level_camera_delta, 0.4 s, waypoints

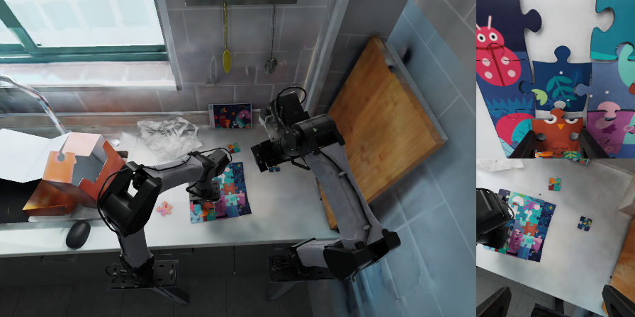R 99 620 414, -19 90 40, 91 1 41, 91. L -108 898 396, -2 100 -2, 99 2 13, 43. Camera 919, 1 84 54, 100 -1 0

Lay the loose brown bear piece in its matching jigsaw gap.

R500500500500500500501 L502503502501500499496
